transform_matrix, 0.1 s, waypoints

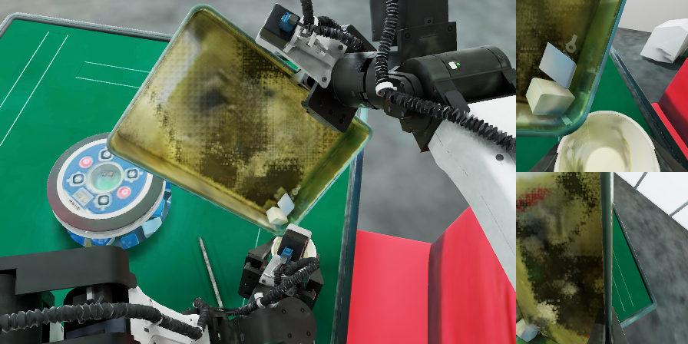R 390 29 302, 46 63 -62, 88 -27 38, 3. L 251 -7 76, 93 -18 -33, -20 -98 -2, 65. Camera -4 -3 720, 51 11 -85, 22 -98 1
right matrix: -0.075 0.883 0.464 0.390 0.725 -0.271 0.633 0.029 0.684 0.384 -0.620 0.302; gripper: 0.003
left matrix: 0.324 -0.197 0.925 0.251 -0.082 -0.980 -0.180 -0.007 0.943 -0.017 -0.333 0.076; gripper: 0.065

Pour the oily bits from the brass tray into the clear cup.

right matrix: -0.116 0.847 0.519 0.386 0.706 -0.297 0.642 0.016 0.698 0.441 -0.564 0.312; gripper: 0.000
left matrix: 0.319 -0.197 0.927 0.251 -0.071 -0.980 -0.184 -0.008 0.945 -0.007 -0.327 0.077; gripper: 0.050
